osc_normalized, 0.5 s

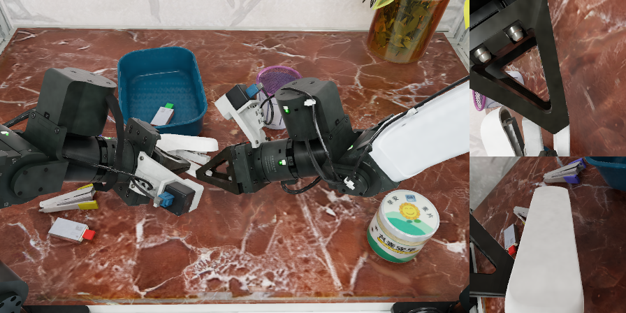R 207 48 101, 18 88 -45, 69 -44 -58, 29. L 205 87 118, 41 -71 -58, -52 34 -78, 0. Camera -164 24 571, 65 -2 -76, -1 -100 2

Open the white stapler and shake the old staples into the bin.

[0.003, -0.003, -0.004, -0.005, 0.002, -0.002, 1.00, 0.012, -0.008, -0.014, -0.006, -0.002, -0.003, 1.00]
